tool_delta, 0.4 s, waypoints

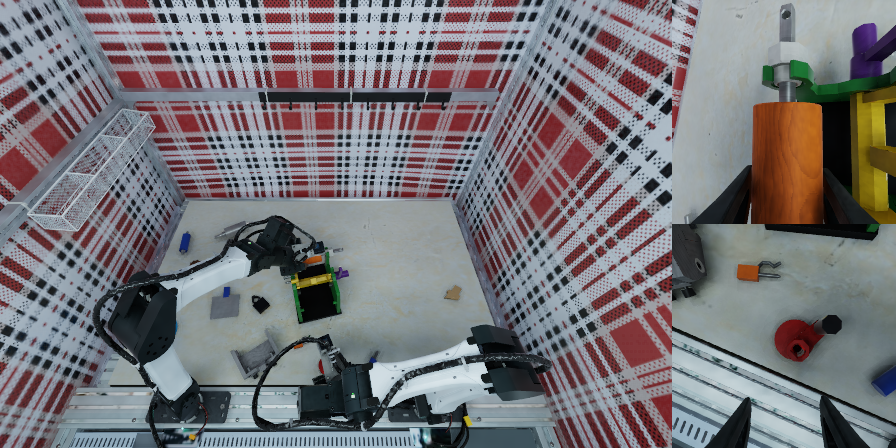R -10 800 171, -22 89 40, 92 5 40, 50. L -101 757 504, 42 77 48, 22 42 -88, 48. Camera 879, 0 76 65, 100 0 0

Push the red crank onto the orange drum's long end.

R508509507493507499501 L500500500500499500455
